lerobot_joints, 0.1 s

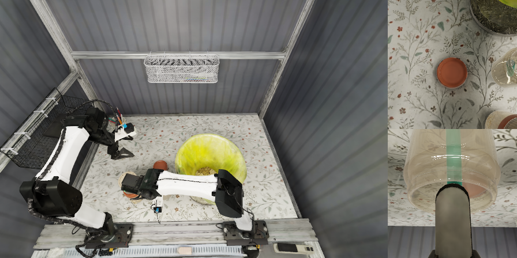R joints 77 113 99 -65 35 -109, 186 78 160, 58 2 -81, -5 100 0, 25. L joints 1 89 93 -82 39 73, 303 210 258, 15 -63 -76, -97 -25 1, 94. Camera -130 -71 883, 65 -1 -76, -2 -100 0
{"right_j1.pos": 76.7, "right_j2.pos": 113.0, "right_j3.pos": 98.8, "right_j4.pos": -65.2, "right_j5.pos": 34.9, "right_j6.pos": -109.0, "right_grip.pos": 26, "left_j1.pos": 1.3, "left_j2.pos": 89.3, "left_j3.pos": 92.7, "left_j4.pos": -82.1, "left_j5.pos": 38.8, "left_j6.pos": 73.4, "left_grip.pos": 100}

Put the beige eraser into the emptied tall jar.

{"right_j1.pos": 76.3, "right_j2.pos": 113.0, "right_j3.pos": 96.0, "right_j4.pos": -62.9, "right_j5.pos": 31.8, "right_j6.pos": -110.0, "right_grip.pos": 11, "left_j1.pos": 1.3, "left_j2.pos": 89.3, "left_j3.pos": 92.7, "left_j4.pos": -82.1, "left_j5.pos": 38.8, "left_j6.pos": 73.4, "left_grip.pos": 100}
